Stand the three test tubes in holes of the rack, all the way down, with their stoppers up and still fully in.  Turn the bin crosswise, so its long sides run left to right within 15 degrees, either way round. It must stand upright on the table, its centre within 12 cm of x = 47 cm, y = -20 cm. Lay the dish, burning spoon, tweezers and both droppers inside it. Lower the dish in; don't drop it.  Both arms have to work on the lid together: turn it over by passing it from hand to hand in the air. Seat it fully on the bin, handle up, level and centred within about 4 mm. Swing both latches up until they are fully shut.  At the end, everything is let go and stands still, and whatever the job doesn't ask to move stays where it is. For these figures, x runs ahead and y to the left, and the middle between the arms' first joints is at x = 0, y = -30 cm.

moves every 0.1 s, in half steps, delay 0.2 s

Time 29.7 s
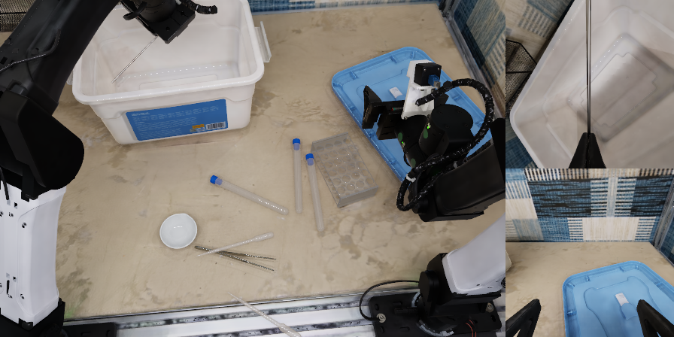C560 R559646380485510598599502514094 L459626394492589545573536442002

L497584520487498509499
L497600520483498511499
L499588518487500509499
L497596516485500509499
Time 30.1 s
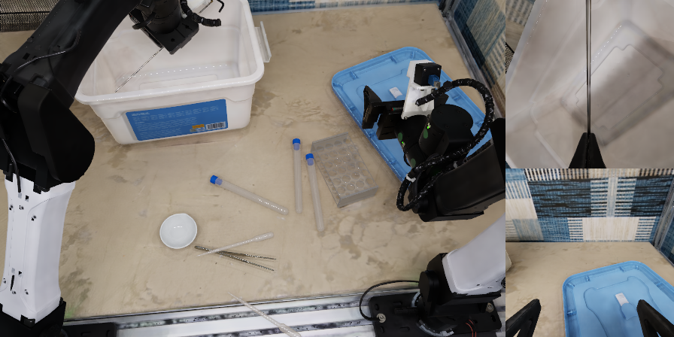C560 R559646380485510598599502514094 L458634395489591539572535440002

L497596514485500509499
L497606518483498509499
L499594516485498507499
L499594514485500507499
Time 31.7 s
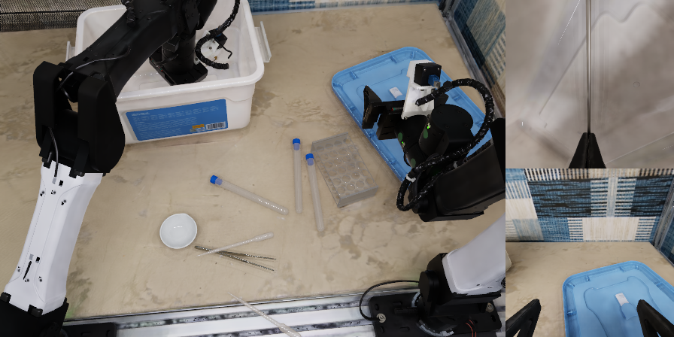C560 R559646380485510598599502514094 L456669398481596519569527433002

L498550502
L498546500494498504499
L500536502
L500534502
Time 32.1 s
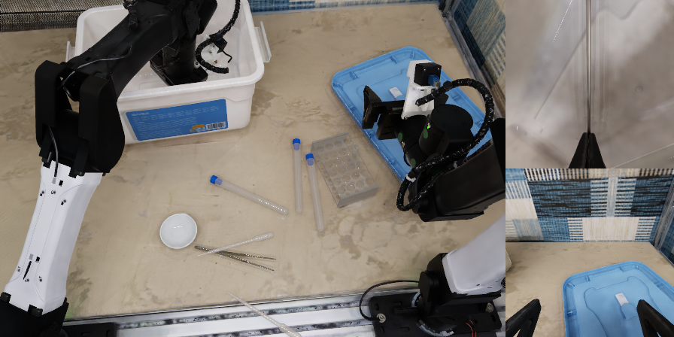C560 R559646380485510598599502514094 L456671398481596518569526432002

L500530498
L500528498
L500526498
L500518500
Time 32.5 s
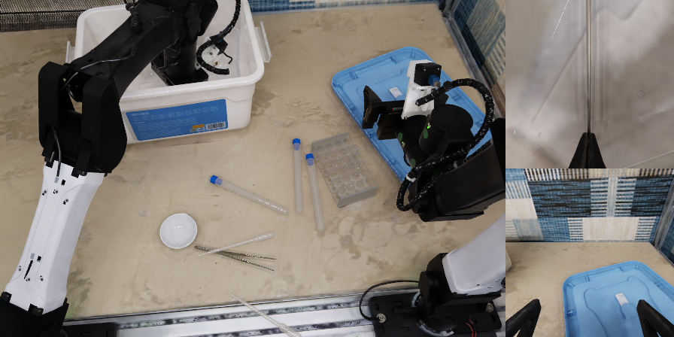C560 R559646380485510598599502514094 L456673398480596518569526432002

L500508502
hold
L502496504
L502496504
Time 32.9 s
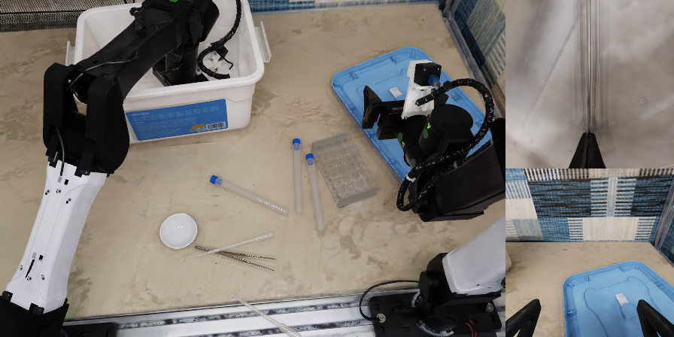C560 R559646380485510598599502514094 L456676398479597515568525432002

L500496502
L500496502
hold
hold
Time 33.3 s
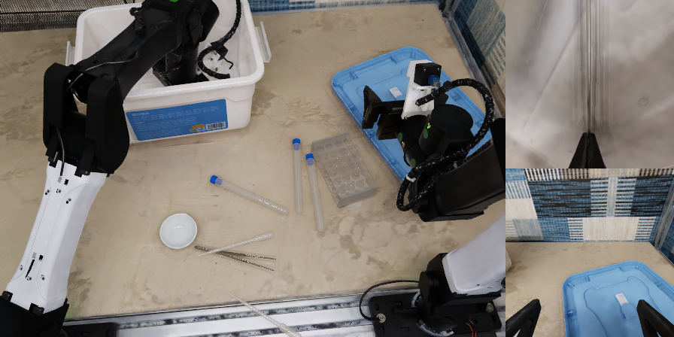C560 R559646380485510598599502514094 L456676398480597515569525432002

hold
L500498500502500500529
L500498500502500500529
L498498500500500500518
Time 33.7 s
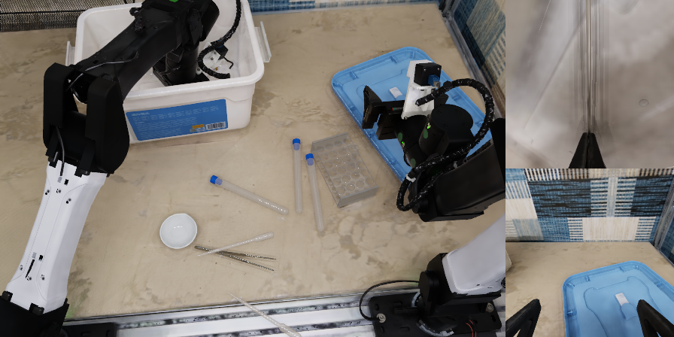C560 R559646380485510598599502514094 L456676398480597516569526432002

L496494498
L498492498
L500494498
L502448496510500499500
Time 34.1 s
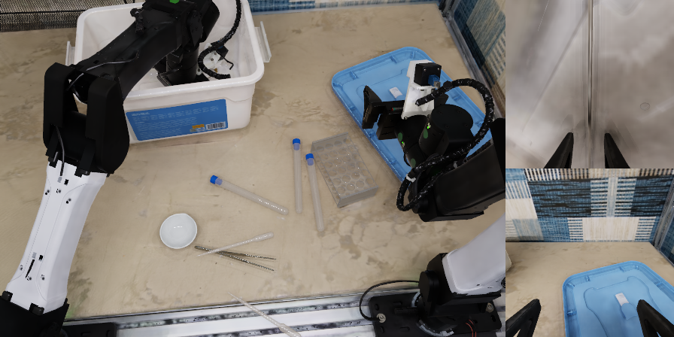C560 R559646380485510598599502514094 L456677398480597516569526432030

L504402494518500495500
L504358494527500492500
L510326505537500487500
L514322503537500487500
L516338497533502488500
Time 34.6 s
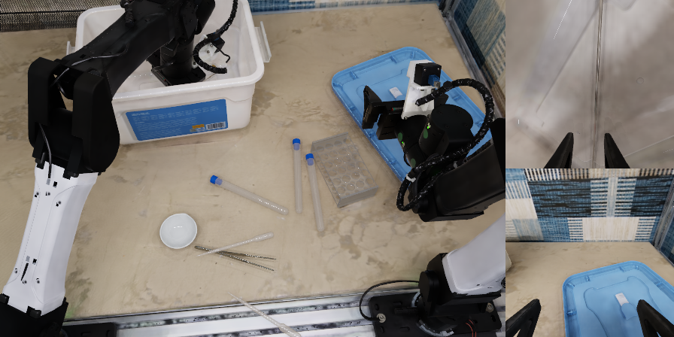C560 R559646380485510598599502514094 L455666397481596521570529434030

L523358482527504490500
L528364468523506490500
L536386446513510491500
L543404435507514490500
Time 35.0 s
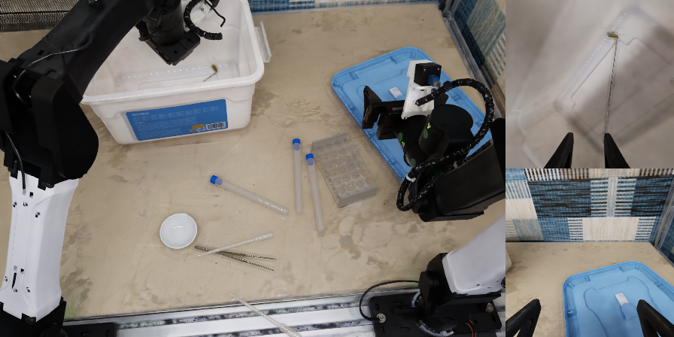C560 R559646380485510598599502514094 L457642397487592537571535439030

L545426427501516492500
L548454421494516494500
L548478415488518493500
L548492411482518495500
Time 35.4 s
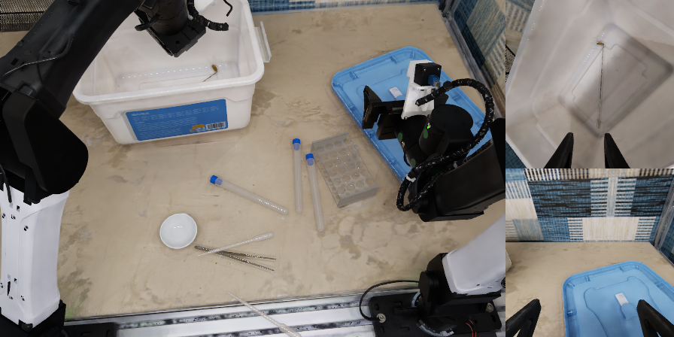C560 R559646380485510598599502514094 L463628388491591541568536436030

L537494436486514493500
L537496436486514493500
L539502429486514493500
L546502415484518493500
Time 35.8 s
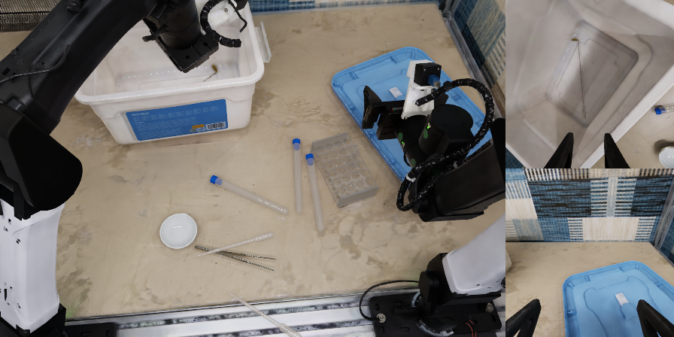C560 R559646380485510598599502514094 L470627377495593536562531428030

L541496435488514493500
L541500437489514491500
L539510433486512493500
L544518421484516495500
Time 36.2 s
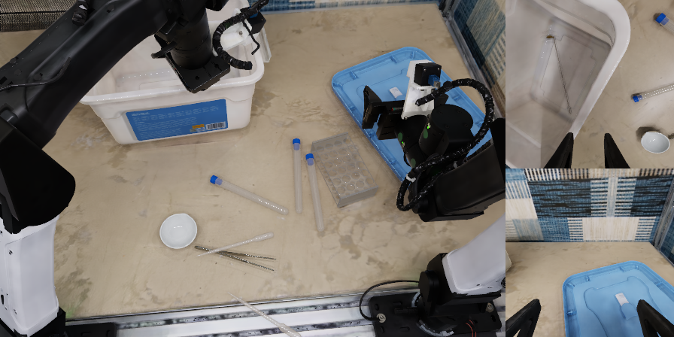C560 R559646380485510598599502514094 L476629366497596529556526421030

L540508439488512493500
L540512439488512493500
L539518437486512493500
L541528427484514495500
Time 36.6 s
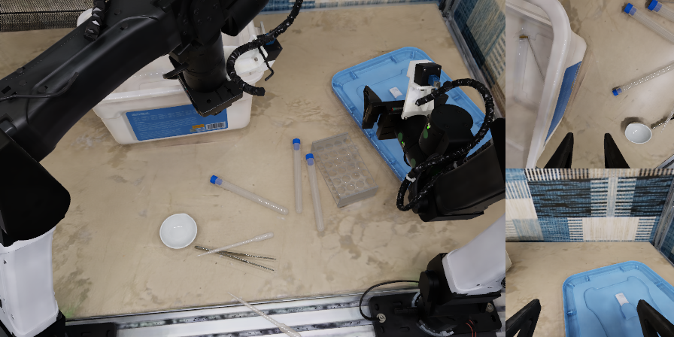C560 R559646380485510598599502514094 L481632356498597523550521416030

L540518445488512493500
L542522447491510491500
L540526445490510493500
L543538435488510495500
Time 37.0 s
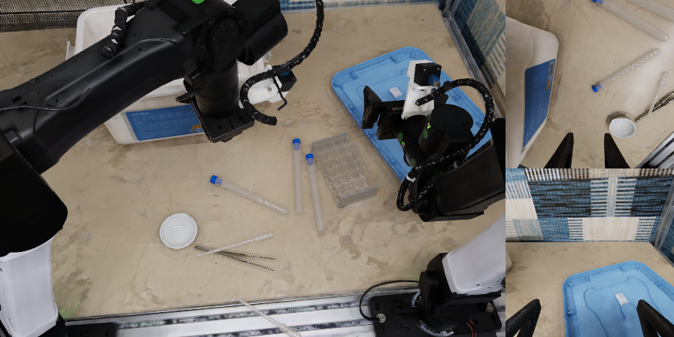C560 R559646380485510598599502514094 L485637346498599516544516412030

L540524449490510493500
L540526449489508491500
L540530447488508493500
L543542433486510495500
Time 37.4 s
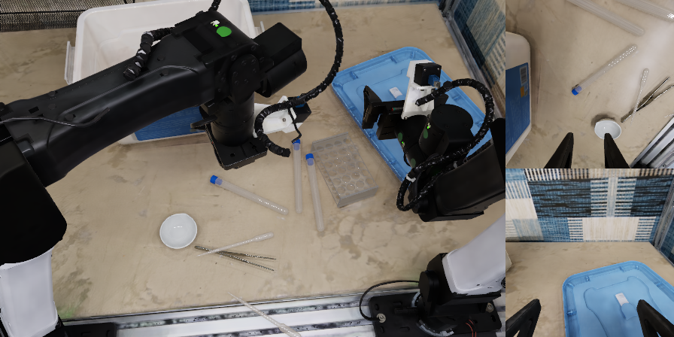C560 R559646380485510598599502514094 L489643338496599512539512409030

L538530445488510495500
L538534445486510495500
L538540447486508495500
L536554440484510497500
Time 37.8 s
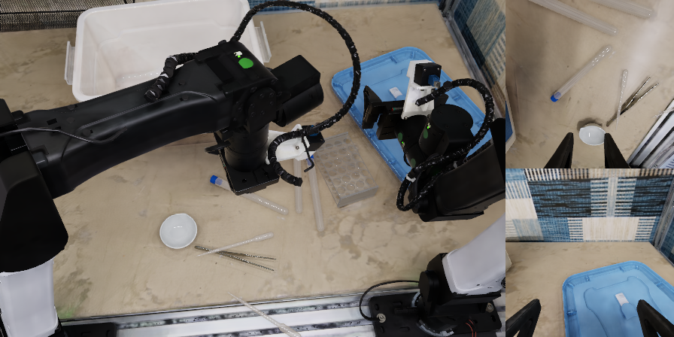C560 R559646380485510598599502514094 L494648330496600507534508406030

L534548446486508499500
L529550462488506497500
L522554477490502497500
L513562481490502501500
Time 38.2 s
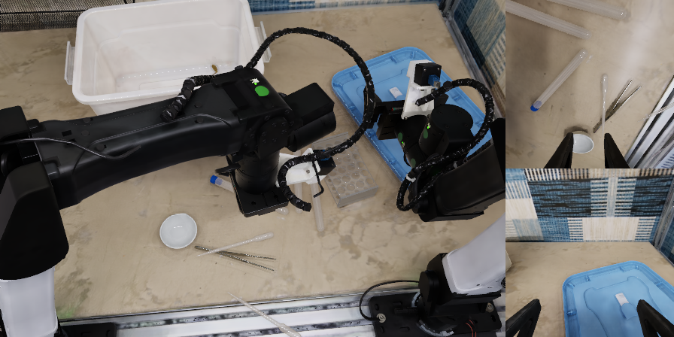C560 R559646380485510598599502514094 L498653323497600504530504405030

L515556481490502501500
L517550483490502499500
L515544483490502499500
L511542483490502501500
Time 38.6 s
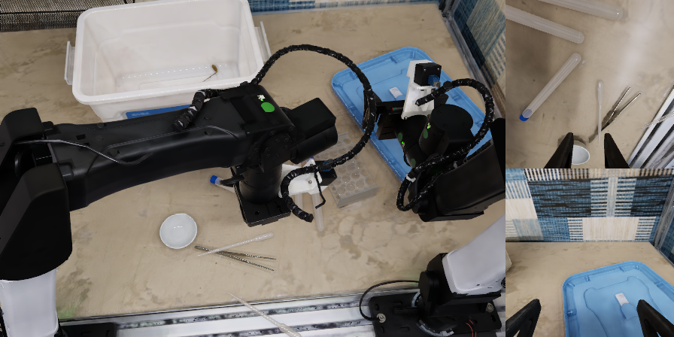C560 R559646380485510598599502514094 L499658321498600503530503405030

L509542481490502501500
L509542481490504501500
L508542478490504501500
L509534483492504501500
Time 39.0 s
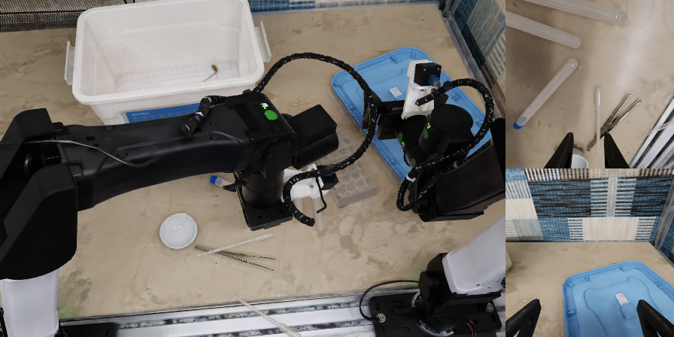C560 R559646380485510598599502514094 L500662321499600502529503404030

L507530482492502501500
L507526484492502501500
L503524484490502503500
L503524484490502503500
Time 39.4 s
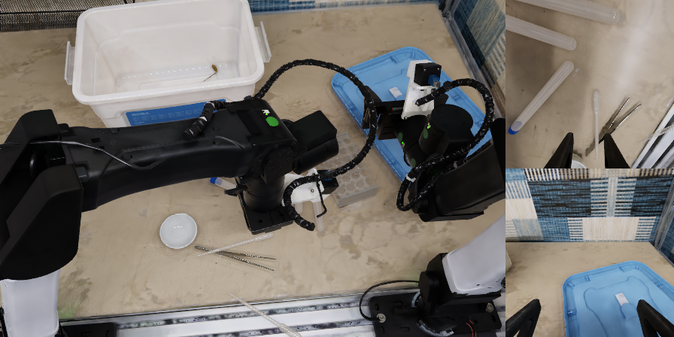C560 R559646380485510598599502514094 L501663321499600502529502404030

L503524484490502503500
L501520486492502503500
L501510490
L500502494
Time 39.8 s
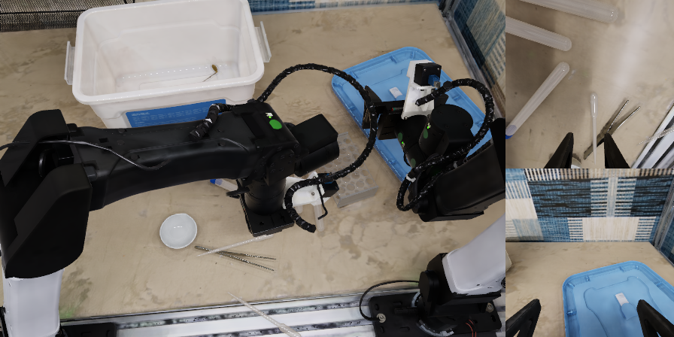C560 R559646380485510598599502514094 L501666320498600500529500404030

hold
hold
hold
hold
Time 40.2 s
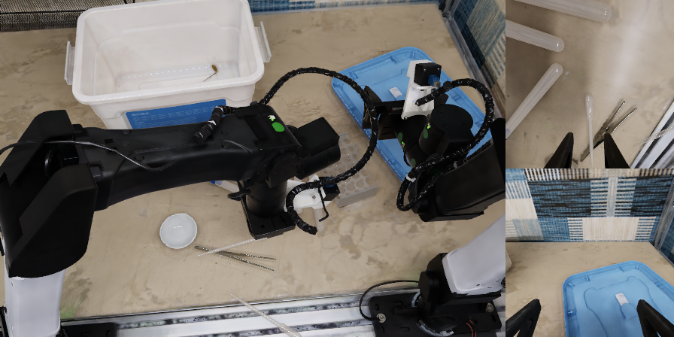C560 R559646380485510598599502514094 L502666319498600498528499404030

L516492477500506500500
L531482454500510500500
L538476445500512500500
L546468441502512498500
L544464443502510498500
L538466451502506500500
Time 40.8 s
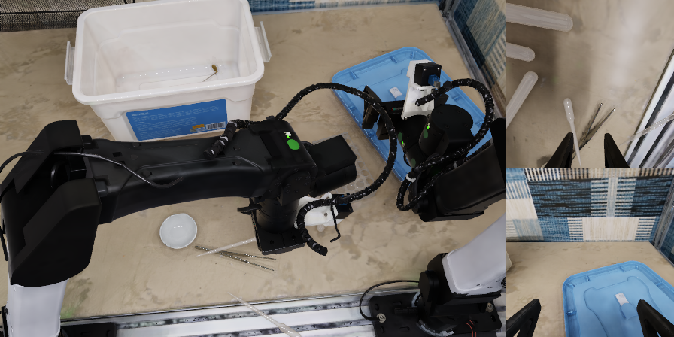C560 R559646380485510598599502514094 L506665311498600498521498402030

L538470447500508500500
L536472450500506502500
L531476452500506502500
L522480466
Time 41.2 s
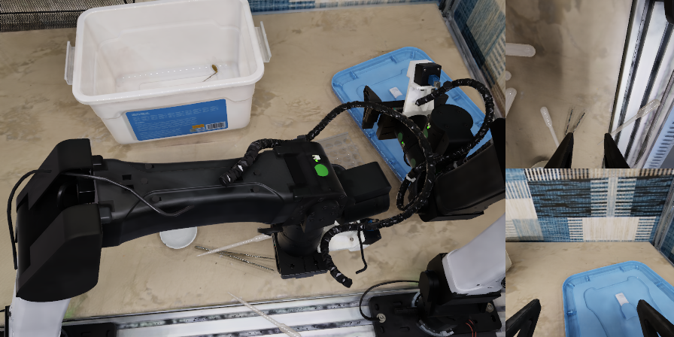C560 R559646380485510598599502514094 L514661301499600498514499401030

L512498479502500502500
L507510492502498500500
L506518496
L506520496502500500500
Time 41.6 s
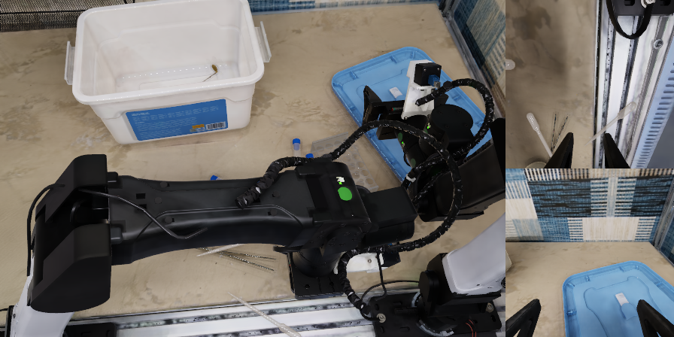C560 R559646380485510598599502514094 L518660295498600498510498401030

L508522497
L510520497
L508520499
L506518498
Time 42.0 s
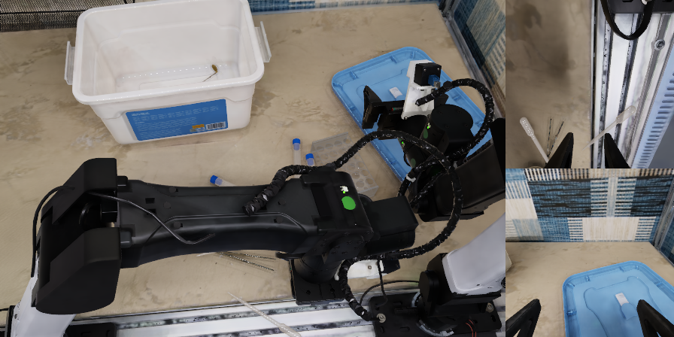C560 R559646380485510598599502514094 L518663294497600498510498400030

L506516498
L504512500
L504506502
L502504504
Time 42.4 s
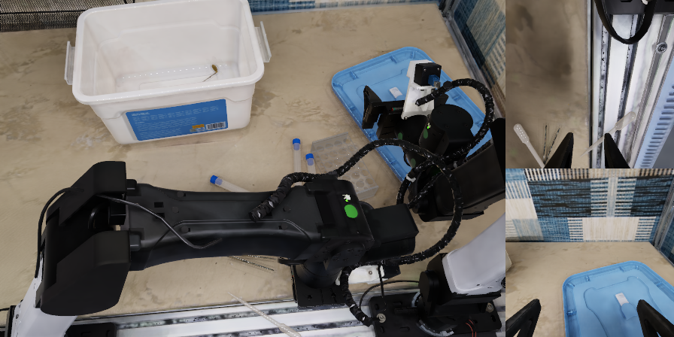C560 R559646380485510598599502514094 L519666293497600498509498400030

L502502504
L502502504
L502502504
hold
hold
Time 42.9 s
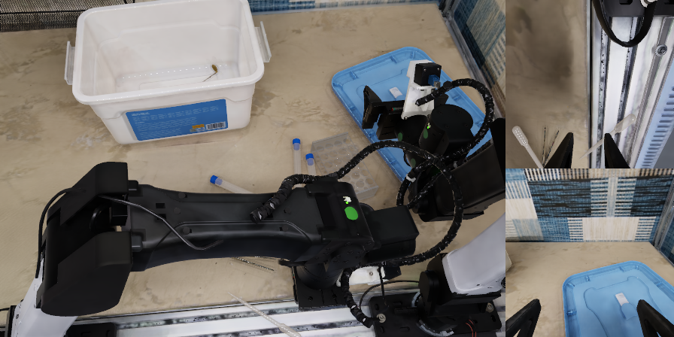C560 R559646380485510598599502514094 L519666293497600498509498400030

hold
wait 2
L498530500
L498560500
L500556498
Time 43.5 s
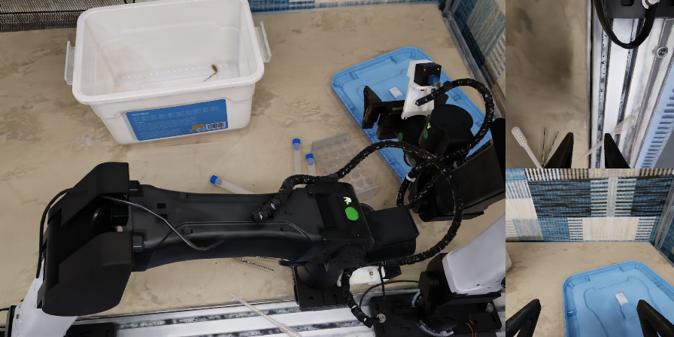C560 R559646380485510598599502514094 L519667293498600498510498401030

L506544500
L514530501501500492500
L514526501501500492500
L510526501
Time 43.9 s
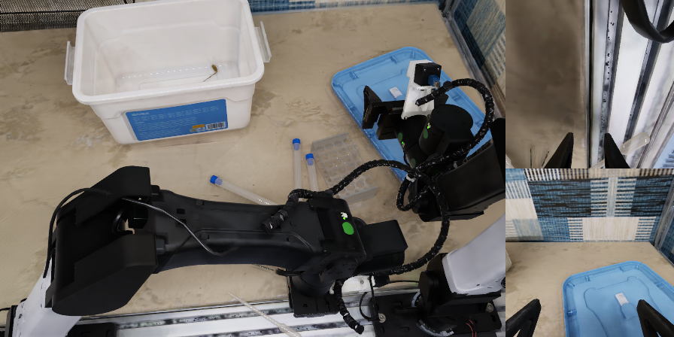C560 R559646380485510598599502514094 L518676292495600498510498401030

L510526503
L508526503
L506522502500500498470
L506522502500500498470
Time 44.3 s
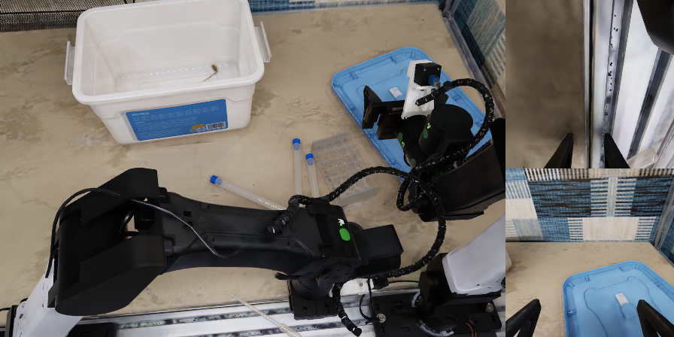C560 R559646380485510598599502514094 L518679292497600498510499401030

L502522494496500498490
L501522492
L501522492
L501522490
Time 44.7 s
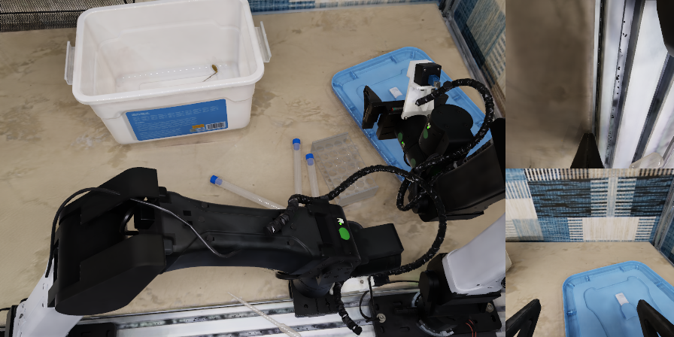C560 R559646380485510598599502514094 L519679294498600501511501401000

L501488490
L501454490
L499420490
L503388492
L503368492
L497358490
L491388489
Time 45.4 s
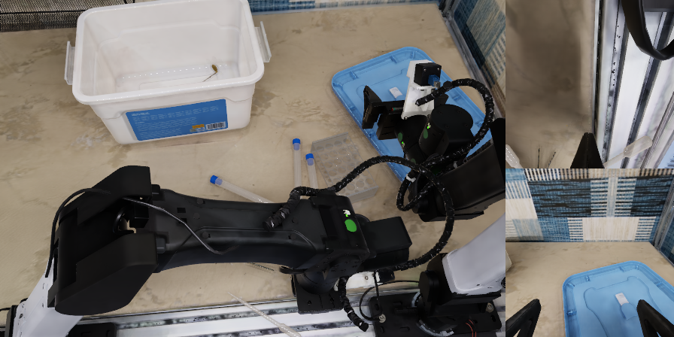C560 R559646380485510598599502514094 L520673294496600500511501401000

L487420487
L483450487
L489462489
L497462490496502494500
